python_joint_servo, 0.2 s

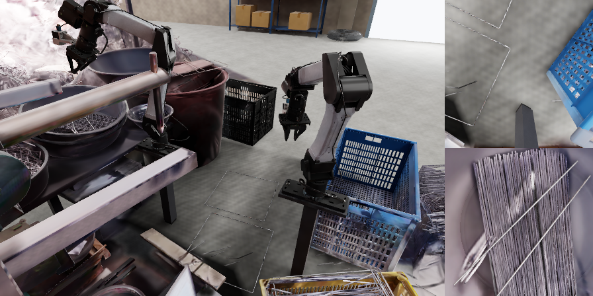R joints -71 74 96 -78 3 3, 84 -586 726, 14 -55 -83, -97 -25 0, 38. L joints -143 76 52 -58 1 6, -191 168 495, -12 -7 -99, -52 85 0, 31. Camera 744 374 1013, -75 -40 -52, -47 88 0
right.servo_j([-1.245, 1.288, 1.670, -1.356, 0.046, 0.057])
right.gripper.move(0.038)
left.servo_j([-2.490, 1.329, 0.904, -1.009, 0.016, 0.097])
left.gripper.move(0.031)

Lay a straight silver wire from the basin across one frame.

right.gripper.move(0.037)
left.servo_j([-2.493, 1.299, 0.920, -1.008, 0.017, 0.111])
